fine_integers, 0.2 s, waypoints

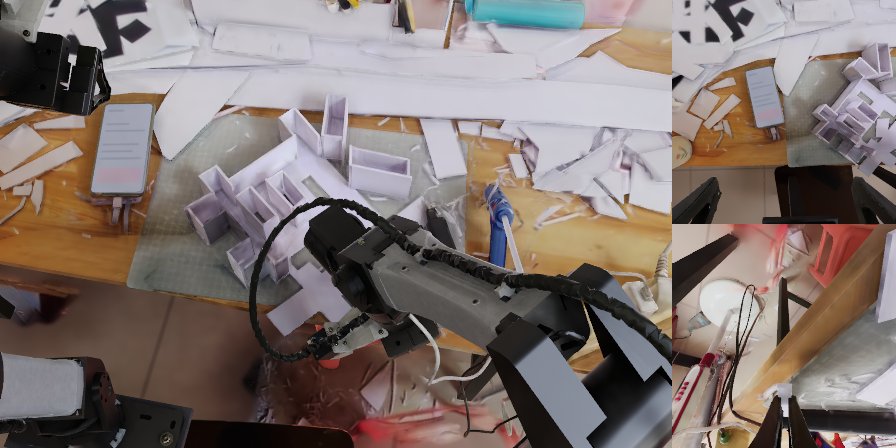R 193 -104 30, 17 -26 -95, 86 52 1, 7. L 282 293 304, 45 -2 -89, -1 -100 2, 93. Camera -83 -58 829, 44 8 -89, 18 -98 0
19302,-10443,3019,14060,24879,-2034,688,28183,29331,30366,30316,-116,7284,9320

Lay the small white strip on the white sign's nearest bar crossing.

19047,-7145,4532,13683,25051,-2431,312,28182,29327,30369,30314,-116,7286,9320
